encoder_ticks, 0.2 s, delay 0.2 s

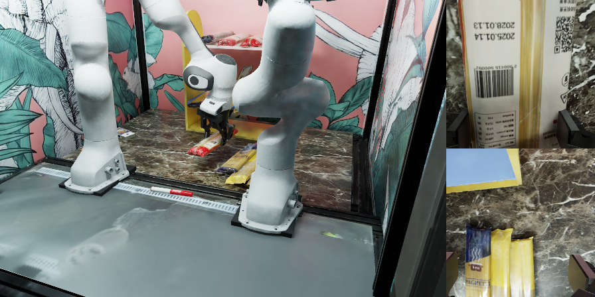R joints 13 -39 -6 -142 -6 111 -26, 382 -269 400, 15 0 -99, -15 -99 -2, 85. L joints -49 3 -8 -150 27 147 64, 242 -25 88, 17 19 -97, 17 96 22, 61. Camera -897 -459 598, 86 30 -41, 33 -94 0
2201,1603,1984,436,1985,3313,1753,85,1488,2082,1954,338,2360,3715,2781,61

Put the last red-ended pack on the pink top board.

2201,1603,1984,436,1985,3313,1753,85,1487,2069,1951,337,2345,3705,2792,22
